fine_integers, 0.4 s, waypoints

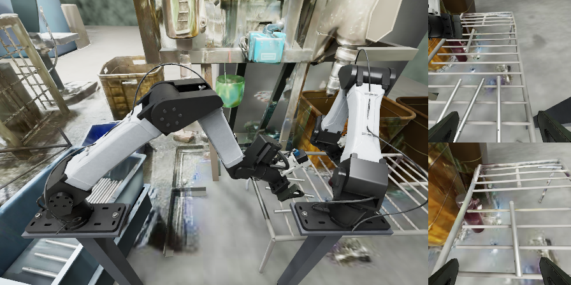R 368 -585 454, 9 -85 -51, -100 -7 -6, 91. L 156 -274 520, 6 -87 -48, -100 -5 -3, 91. Camera -243 0 1000, 79 -2 -62, -1 -100 1
36790,-58512,45427,16424,-15941,9962,9096,15602,-27354,52033,16114,-15569,9796,9065

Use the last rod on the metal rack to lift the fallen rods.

35584,-58147,44339,16326,-15887,9615,9189,15723,-25258,49437,16624,-15866,9123,9200
